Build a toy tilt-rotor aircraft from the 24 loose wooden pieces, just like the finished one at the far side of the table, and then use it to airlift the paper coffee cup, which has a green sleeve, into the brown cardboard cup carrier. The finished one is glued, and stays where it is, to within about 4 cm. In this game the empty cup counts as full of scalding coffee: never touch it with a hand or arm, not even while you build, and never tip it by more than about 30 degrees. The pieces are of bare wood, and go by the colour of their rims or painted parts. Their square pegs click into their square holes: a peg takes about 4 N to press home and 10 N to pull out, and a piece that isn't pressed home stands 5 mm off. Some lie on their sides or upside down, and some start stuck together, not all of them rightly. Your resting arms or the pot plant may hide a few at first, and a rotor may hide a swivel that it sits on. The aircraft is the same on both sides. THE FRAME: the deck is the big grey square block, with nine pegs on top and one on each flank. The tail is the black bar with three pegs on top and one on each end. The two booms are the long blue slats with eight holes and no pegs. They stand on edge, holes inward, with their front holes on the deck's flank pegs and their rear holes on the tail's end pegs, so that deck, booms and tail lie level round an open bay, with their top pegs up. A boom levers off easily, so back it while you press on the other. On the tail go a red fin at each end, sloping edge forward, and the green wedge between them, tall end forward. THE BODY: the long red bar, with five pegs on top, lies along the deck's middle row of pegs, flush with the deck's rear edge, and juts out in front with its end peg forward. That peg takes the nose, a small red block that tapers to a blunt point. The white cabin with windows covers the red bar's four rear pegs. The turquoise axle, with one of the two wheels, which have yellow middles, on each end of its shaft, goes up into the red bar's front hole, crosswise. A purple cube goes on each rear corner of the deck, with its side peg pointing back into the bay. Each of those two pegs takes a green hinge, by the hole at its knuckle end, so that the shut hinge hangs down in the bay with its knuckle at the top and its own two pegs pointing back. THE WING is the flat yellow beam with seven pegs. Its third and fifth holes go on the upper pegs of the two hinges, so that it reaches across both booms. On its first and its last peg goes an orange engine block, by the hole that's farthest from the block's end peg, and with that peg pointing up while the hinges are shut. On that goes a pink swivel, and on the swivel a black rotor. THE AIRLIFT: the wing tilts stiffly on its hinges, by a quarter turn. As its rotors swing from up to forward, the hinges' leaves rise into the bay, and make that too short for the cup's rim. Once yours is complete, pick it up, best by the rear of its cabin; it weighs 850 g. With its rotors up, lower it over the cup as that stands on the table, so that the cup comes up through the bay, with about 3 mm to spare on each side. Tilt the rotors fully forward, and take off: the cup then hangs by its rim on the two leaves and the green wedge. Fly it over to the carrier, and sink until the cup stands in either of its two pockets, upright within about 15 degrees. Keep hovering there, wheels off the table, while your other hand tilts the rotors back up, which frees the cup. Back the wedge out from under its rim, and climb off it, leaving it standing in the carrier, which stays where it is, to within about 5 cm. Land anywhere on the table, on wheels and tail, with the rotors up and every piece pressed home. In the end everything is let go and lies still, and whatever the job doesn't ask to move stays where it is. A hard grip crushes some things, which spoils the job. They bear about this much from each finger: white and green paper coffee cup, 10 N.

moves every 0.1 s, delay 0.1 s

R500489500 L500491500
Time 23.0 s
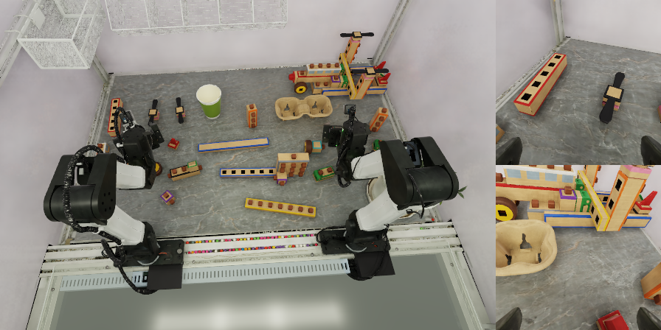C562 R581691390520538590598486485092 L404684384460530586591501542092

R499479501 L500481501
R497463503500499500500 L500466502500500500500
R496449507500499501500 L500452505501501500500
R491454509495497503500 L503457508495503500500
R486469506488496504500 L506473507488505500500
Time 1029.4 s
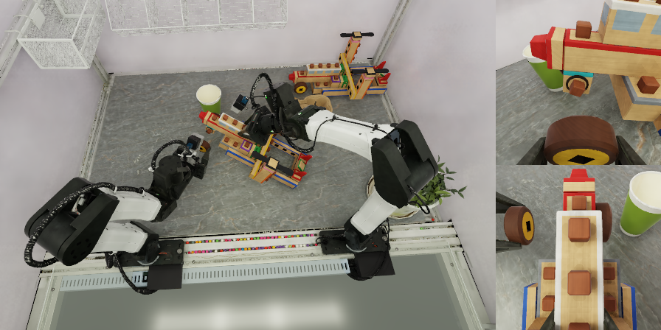C562 R493674373429564530538500592031 L462683365533525591591519462051

L498504499
L498504499
L498504499
L498503499
L498503499
L499503499
L499503499
L500503499
L500503499
L499503499
L502501503498500498490
L504499508498500495490
L505498513498500493490
L507493516499500491490
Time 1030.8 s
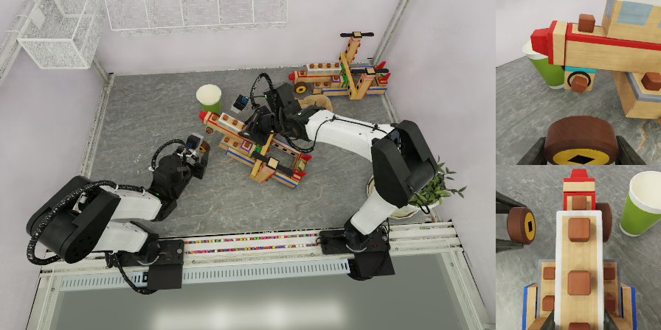C562 R493674373429564530538500592031 L461686367532529590591517462051

L508487514501500491490
L509483513502500491490
L508484512502500491490
L507486513502500491490
L506489511501500492490
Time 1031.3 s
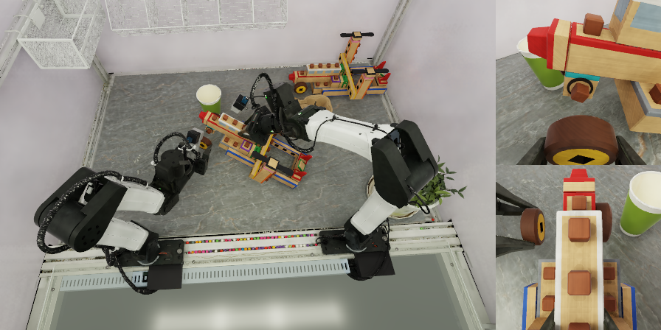C562 R493674373429564530538500592031 L462685370534529589592510462051

L506488510502500494490
L506486510503500494490
L506487510504500495490
L505488509503500496490
L505487508504499496490
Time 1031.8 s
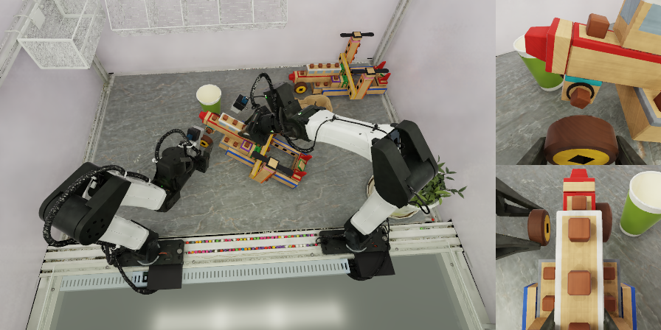C562 R493674373429564530538500592031 L463686371535529589592508461051

L504485508504499496490
L504486507504499496490
L504487506503500496490
L504488506503500496490
L504489505503500497490
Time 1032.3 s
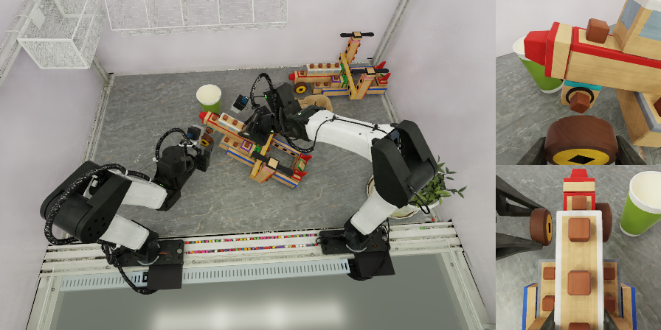C562 R493674373429564530538500592031 L464683373535527590592507462051

L502493503502500498490
L501497501
hold
hold
hold
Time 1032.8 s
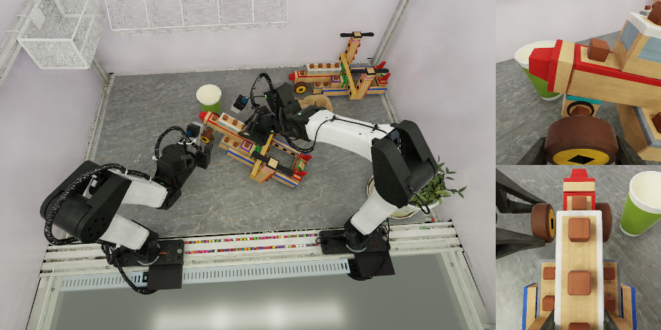C562 R493674373429564530538500592031 L464682373536525590592506462051

L500500501
hold
L501500502
L500501502
L500501502
L500501502
L500501503
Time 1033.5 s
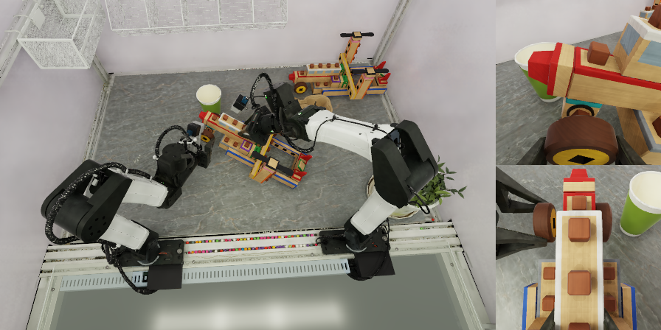C562 R493674373429564530538500592031 L465682374536525590592506462051

L500501503
L500500502
hold
hold
hold
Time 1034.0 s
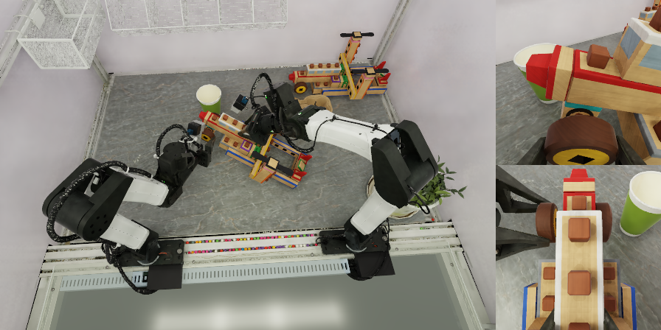C562 R493674373429564530538500592031 L465681375535525590592506462051

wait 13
L500501501
hold
L501502502
L501503501
L501502502
L501500502
L501500502
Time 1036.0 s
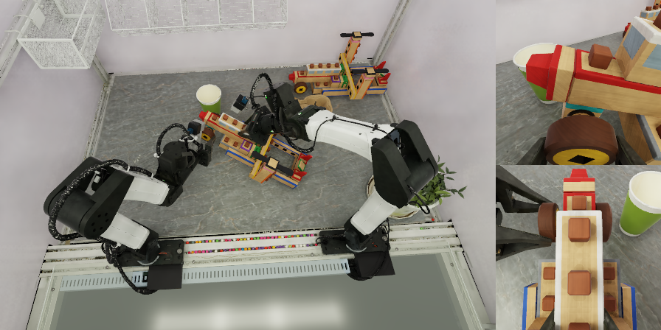C562 R493674373429564530539500592031 L465682375536525590592506462051

L501500502
L501500502
L501500502
L501500502
hold
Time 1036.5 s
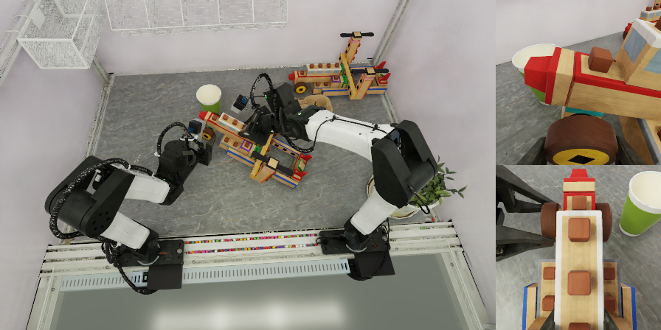C562 R493674373429564530539500592031 L465682376536525590592506462051

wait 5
R501500501 L502500501
L504500501501501500490
R495499494499498501490 L504499505
R489498486498495503490 L504498508501500500490
R487499480496492504490 L503496507502500499490
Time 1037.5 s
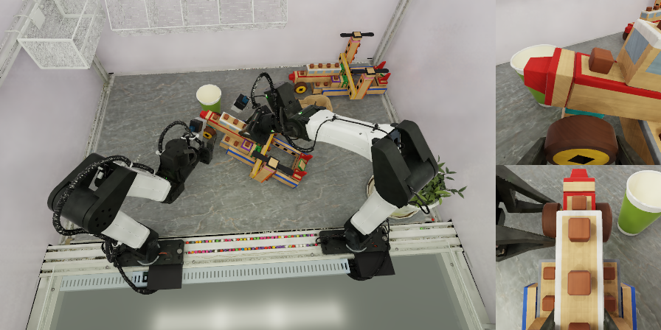C562 R494674374430564531540499592031 L466682377536525590592506462051

R484498474495489504490 L502494506
R481498468493487505490 L502492505503500499490
R479499465493486505490 L502491505503500499490
R478499462492485506490 L502490505504500499490
R479499463492485506490 L502490505504500499490
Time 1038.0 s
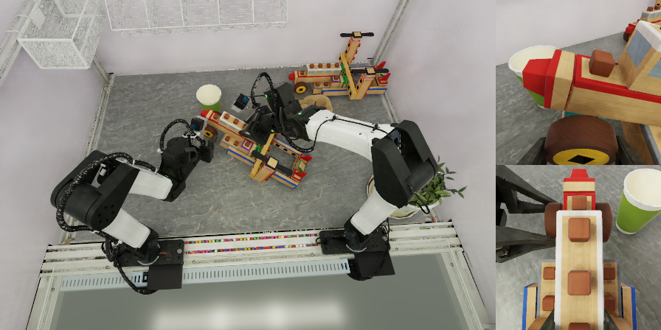C562 R494674374430564531541500591031 L466682378536525590592506462051

R481499464493485505490 L502490504503500499490
R480499464493485505490 L502490504503500498490
R480499464493485505490 L502490504503500498490
R481499464493485505490 L502491504503500499490
R481499464493485505490 L503490504505499498490
R481499465493485505490 L504490503507497497490
R481499465493485505490 L504490503507500497490
R481498464492485506490 L500489504507501497490
R480498464492484506490 L499489503504503498490
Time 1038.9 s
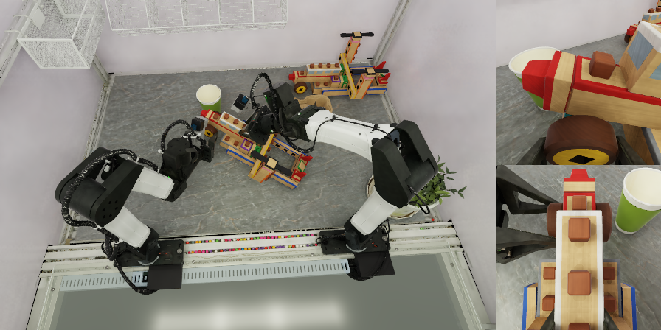C562 R494675374431564532542499591031 L467682379536523590592506462051

R480498464492484506490 L501489501502505499490
R480498463492484506490 L502489500500504500490
R480498463492484506490 L504489500498502501490
R480498464492484506490 L504490501498498501490
R481498464492484506490 L504490502499496501490
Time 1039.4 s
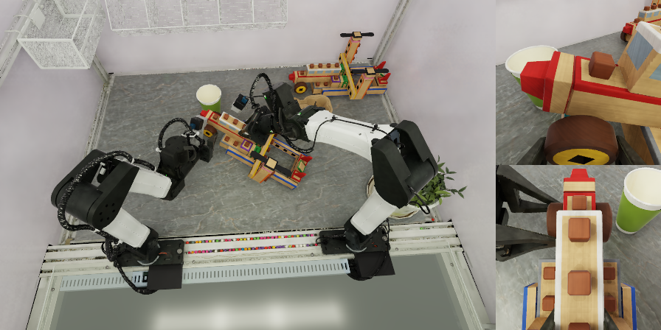C562 R494675374430564532542500591031 L467682379537527589591506460051

R481498464493484506490 L502490502503494499490
R481498464493483506490 L502490502505493498490
R481498464493483506490 L501490503507495496490
R481498464493483506490 L500490503509497494490
R481498464493483506490 L499490503507499495490
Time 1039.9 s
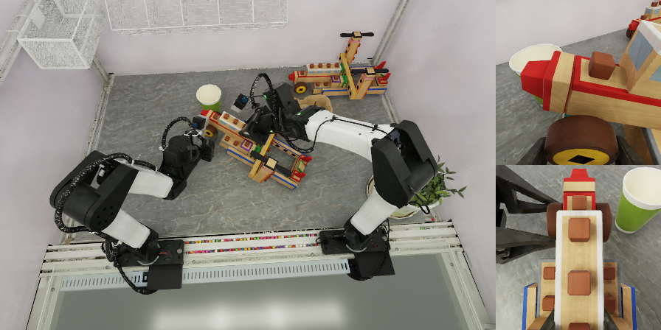C562 R494675374431565533542499591031 L467682380534526590593508463051

R480498463492483507490 L498489501504501497490
R479498462491483507490 L499488500502501497490
R479497462491483507490 L500488500503501498490
R479498462491483507490 L500489500503501498490
R480498462491483507490 L500489500503500498490
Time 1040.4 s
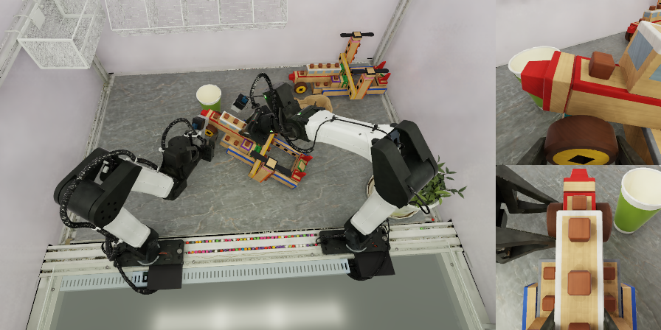C562 R494675374431564533542499591031 L467682380535525590592507462051

R480498462491483507490 L500489500503500498490
R480498463492483507490 L500489500503500498490
R480498463492483507490 L500489500503500498490
R480498462492483507490 L500489500503500498490
R486498473494487505490 L502492499
R492499484497491503490 L503495497501501499490
R497499492498494502490 L503496497
R502499500500497501490 L503498496
R501499500500497501490 L503498497
R504498505501500501490 L501500494500500500490
R507497511502502501490 L499503493
R507497511502502500490 L498503492499500500490
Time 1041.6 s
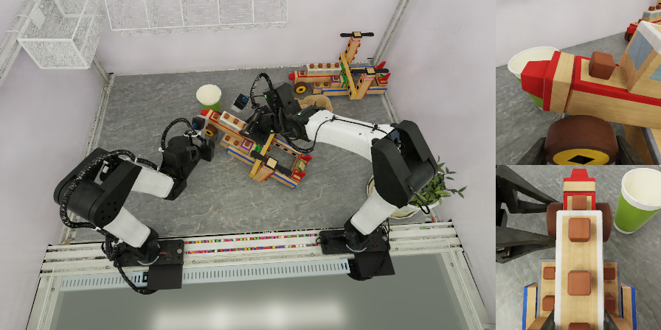C562 R494675374431564533542499591031 L467682380535525590592507462051

R506497510502502500490 L498504491
R505497509 L497506489498500501490
R505497509 L497506489500498499490
R505497509 L498507489502496498490
R505497509502502500490 L496507491502499498490
R505497510502503500490 L495507494502503498490
R504496510502503501490 L494505494499505500490
R503496509502503501490 L495504493496506502490
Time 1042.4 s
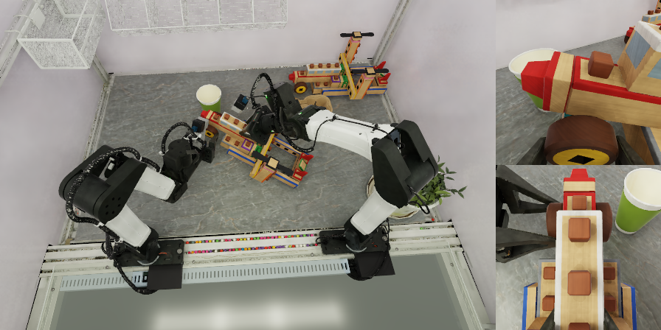C562 R494675374430564532540499592031 L467682379537521590592506461051

R503496509502503501490 L497505491493504504490
R503497509502503500490 L498505490491501505490
R503498509502504500490 L499507491492498505490
R504498509503504499490 L500508492493494504490
R503499508502504499490 L499509493496492502490
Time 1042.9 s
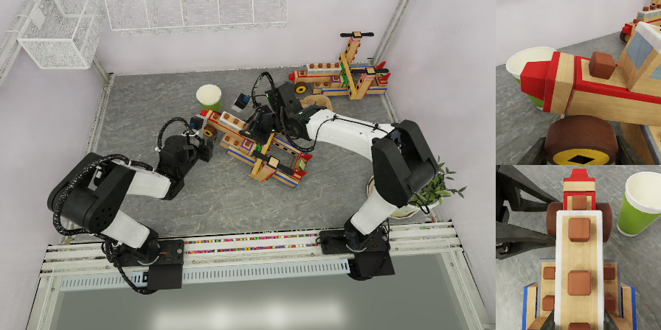C562 R494674374429563531539500592031 L467681379535527590592507462051

R503499507502504499490 L499510492499492500490
R503499507502503499490 L497511494502495499490
R503499507502503499490 L496511494504498497490
R502499506501503499490 L495510493501501499490
R501498504 L493508491497503501490
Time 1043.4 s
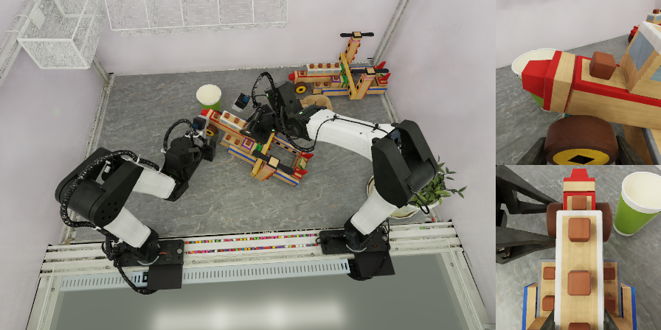C562 R495674375430564532540497592031 L467682379533523592593507465051

R501498504 L495507490495503502490
R501498504 L495508489495503502490
R501500504 L497510490496502502490
R502500504 L497511490496501502490
R502500504 L496511490496501502490
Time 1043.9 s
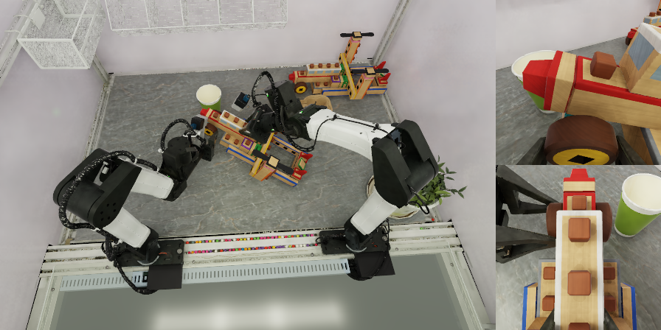C562 R494674375429563532540499592031 L467681379534523591593506463051

R502500505 L496511491496501502490
R502500504 L496511490496501502490
R502500504 L496511490496501503490
R502500504 L496511490496500503490
R502501504 L496511490496500503490
R501501502501501499490 L496510491497501502490
R499502499500500499490 L497508491497501502490
R498502497500499500490 L496507491497501502490
R497502496 L496506491
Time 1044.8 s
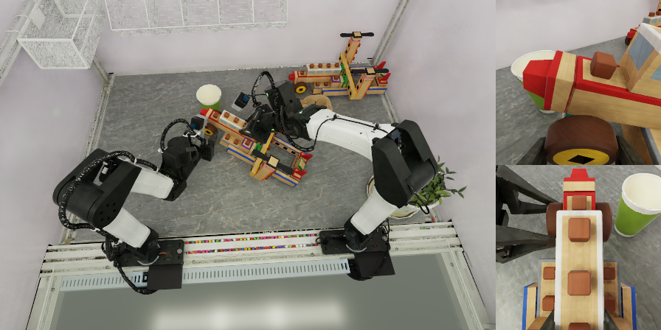C562 R494673375429563531540499592031 L467681379535523591593506463051

R496503493499498500490 L496505491498501501490
R495504491498497499490 L497504492
R496504491498497499490 L497505492
R496504491499497499490 L498505492
R496504492499497499490 L498505492
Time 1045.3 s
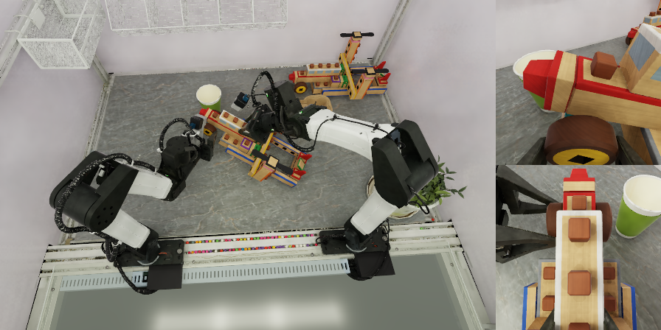C562 R494673374429563531540500592031 L466680379535524591593506463051

R497504492499497499490 L498505492
R497504492499497499490 L498505492
R497504492499497499490 L498505492
R497504493499497499490 L499505494
R499504494 L501505496
R500504496 L501504497
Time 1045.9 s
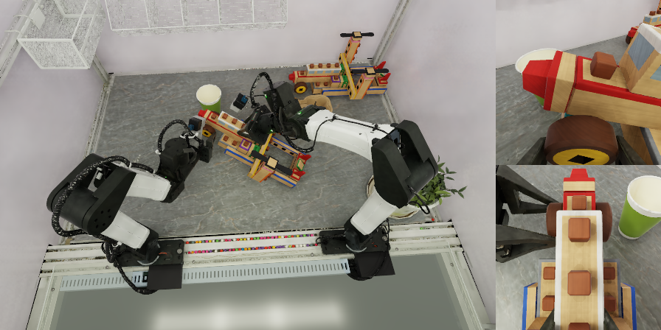C562 R493673373428563530539500592031 L465680378534524591593506463051

R500504496 L501504498
R500503496 L500503498
R500503497 L500503499
R500502497 L500502499
R500502497 L500502500
R500502497
R500502497
R500502498
R500502498
R500502498
R500502498
R500502498
R500502498 L501501499501500500515
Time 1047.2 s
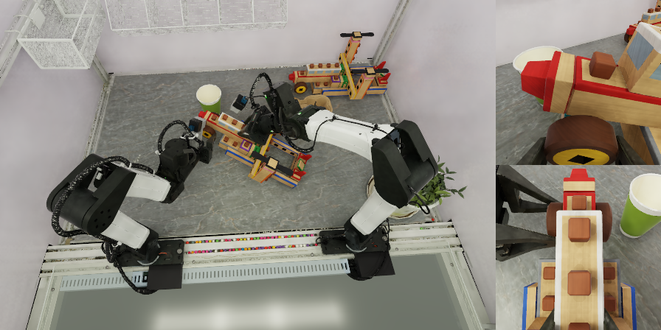C562 R493674373429563530538499593031 L466681377535525590592506462051

R500502499 L502501499501500500515
R500502499 L502501499501500500514
R499502496 L502496502
R497501494498498501490 L502494503
R497501494498497501490 L502494504
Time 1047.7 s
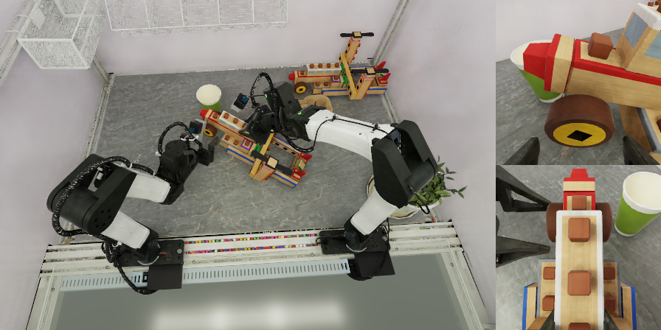C562 R494674374430564532540498591031 L465683376535527590592506462065

R497501494498497501490 L502493504
R497501494498498501490 L502492504503499499500
R497501494 L502490504503500498500
R498501495 L501490504503500498500
R499501496 L501490504503499498500
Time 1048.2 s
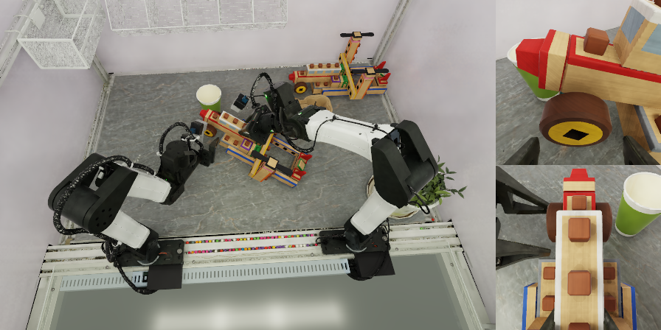C562 R494674374429563532540498592031 L466684376536527589592507461065

R499501497 L501491504503499498500
R499501497 L501492504
R500501498 L500494503
L500497502
hold
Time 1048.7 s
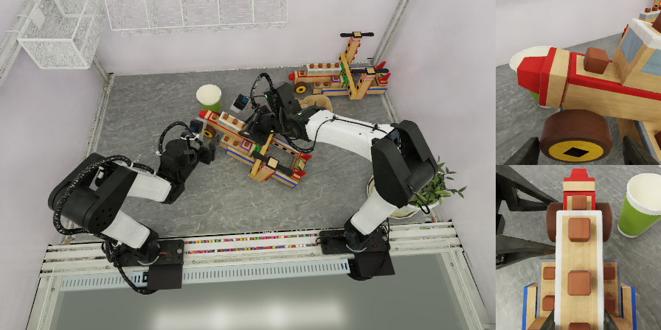C562 R493674374429563531539499592031 L466681377536524590592506461065

hold
hold
hold
hold
L495497489
R500500500500500500490 L490493479
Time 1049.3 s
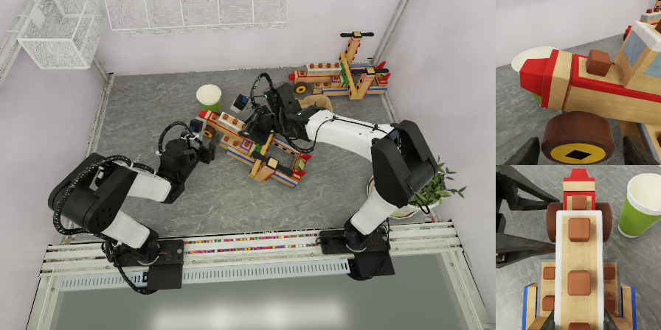C562 R493674374429563531539499592031 L466681377535524590592507462065

L484491472498503502500
L479497470495504505500
L480505473491509510500
L480515475487513515500
R499503501499500499490 L483521476483517518500
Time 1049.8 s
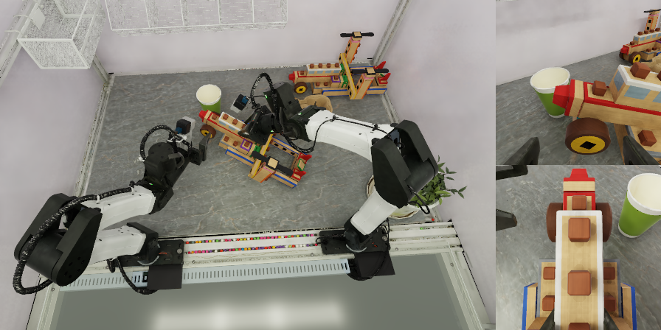C562 R493674374429563531539499592031 L459668369538518591591509460065

R497506503498500498490 L487521478482520519500
R494511504496500495490 L491516481482522518494
R491517506495500492490 L492515481483523517494
R488522508494500489490 L494515481483524516492
R487526507495500487490 L494513481483524515495
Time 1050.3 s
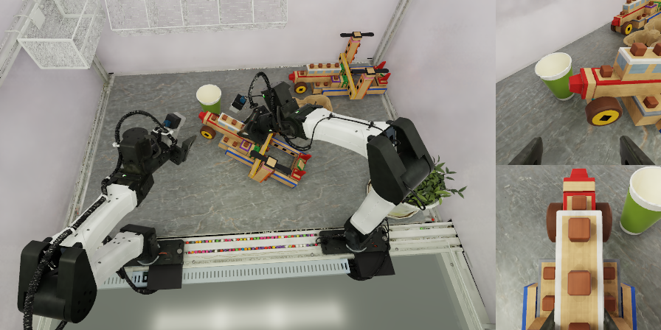C562 R491678375432568528539501592031 L451666368548540578578521441057

R487527506495500486490 L495511483484524514494
R488527505495500487490 L495511484484524514500
R490524505496500488490 L495511485484523513500
R492522504496500489490 L495510485484523512500
R494519503497500491490 L495509486485523512500
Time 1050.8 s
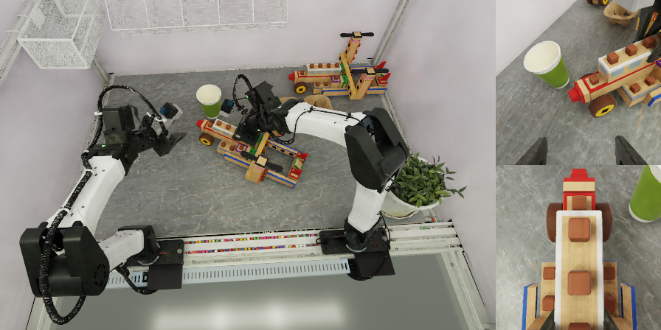C562 R487686377442578524539501592031 L446663370554558561559526423053

R495517502497500492490 L496509486485522511500
R496514502498500493490 L497509486485522511500
R497513502498499493490 L496509486484521510500
R497512501498499494490 L497509487484521510500
R497512501498499494490 L498509486483520509500
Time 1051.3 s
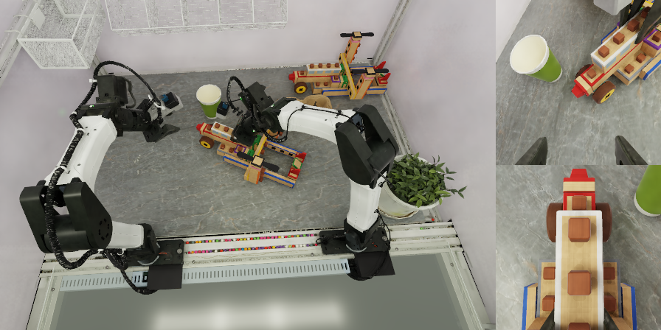C562 R486689377445581523539501592031 L444662375555572542535526410053

R498510501499499495490 L499510481485515506500
R498510500499499495490 L499511480485513506500
R498510500499499495490 L499511479485512506500
R498510500499499495490 L498509485486512507500
R498510500499499495490 L498509486485513508500
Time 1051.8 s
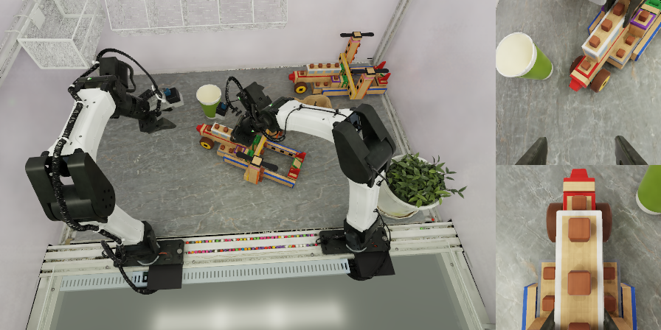C562 R486689377446581522539501592031 L442662378552580530519523405053

R499509500499499496490 L499509484484514509500
R499509500499499496490 L501509481485512507500
R499509500499499496490 L501510476486508504500
R499509500499499496490 L501509473487505501500
R499507500499499496490 L502507476488503499500
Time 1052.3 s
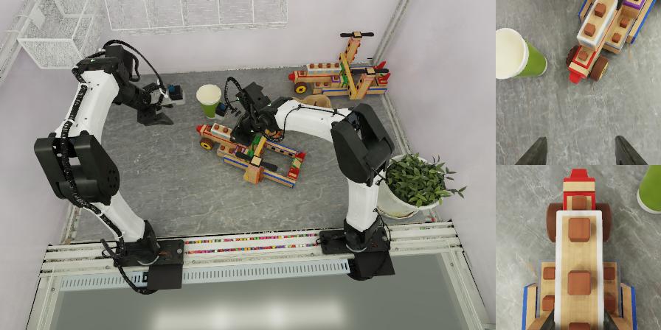C562 R486690377447582522539501592031 L441663378547586521508519402053

R500505500 L502506479489502499500
R501503499 L503505481489502498500
R502503499 L503505483490501498500
R503503498 L502504486492501498500
R503503498 L502502489495500498500
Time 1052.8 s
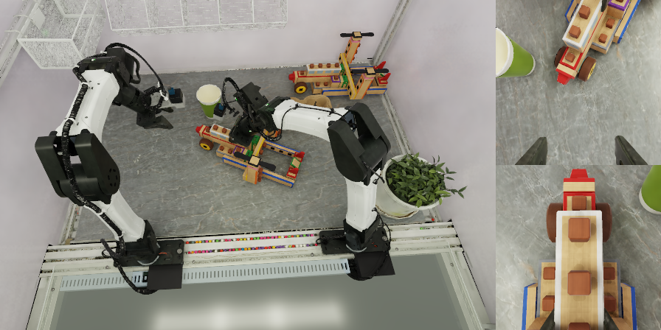C562 R485691378448582522539501592031 L441664375547587515506513401053

R503503498 L502501493497500498500
R503503498 L502500496
R503503498 L502500497
R503503498 L501500498
R503503498
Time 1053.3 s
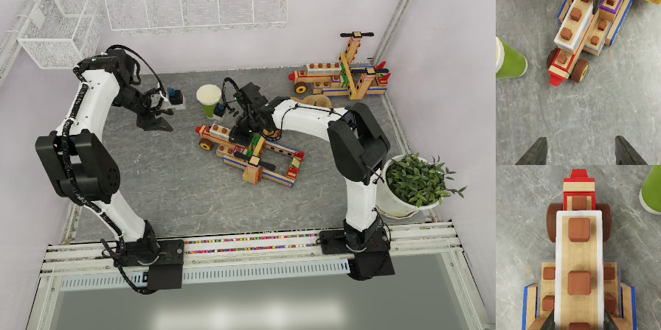C562 R485691378448583522539500592031 L442664374548587512506511401053

R503503498
R503503498
R503503498
R503503499
R503503499
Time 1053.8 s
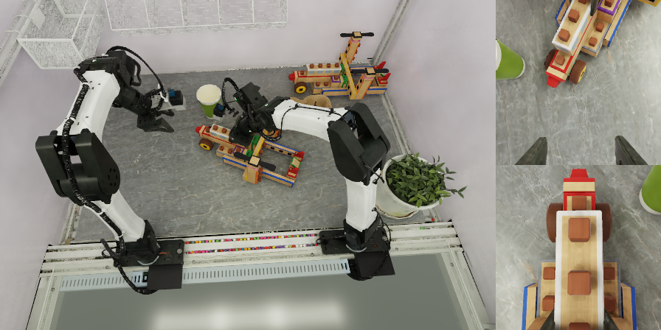C562 R485691378448583522539500592031 L442665373549586512506510401053

R503503498
R502503498
R502503499
R503503499
R503502499
R502503499
R502502499
R502502499
R502503499
R502503499
R502503499
R501502499500500500515
R500500500500500500515
R500500500500500500513
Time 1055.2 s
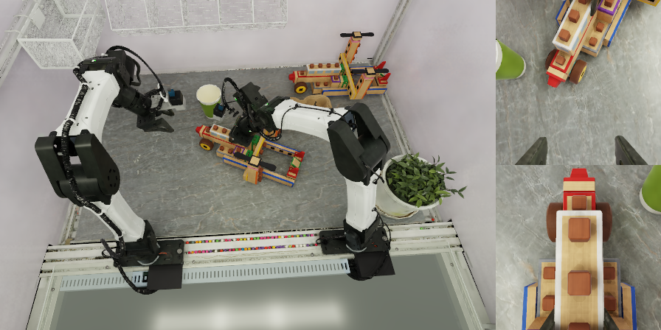C562 R486691377449584520538500593044 L442664373549586512506510401053

R498499502
R496497504
R496497504502501503500
R496497504502501503500
R496497504502501503500
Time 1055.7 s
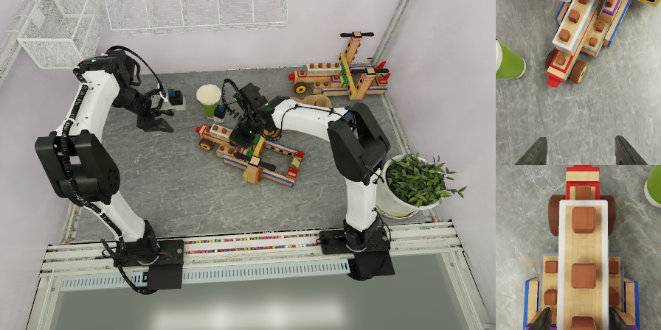C562 R486691377449584521538500593045 L442664373549586512506510401053

R497498503
R498499501
hold
R501502499
R501502498
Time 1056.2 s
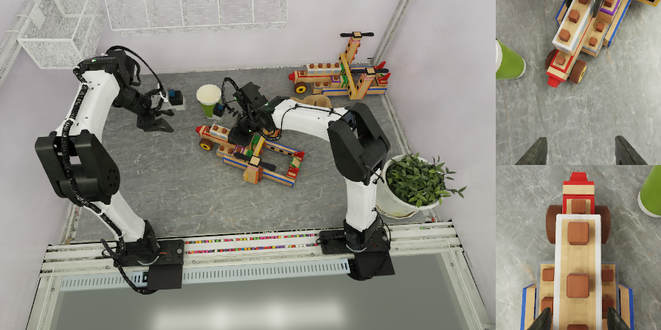C562 R485690378448582522538499593045 L442664373549586512506510401053

R501503498
R502503498
R502503498
R501502498
hold
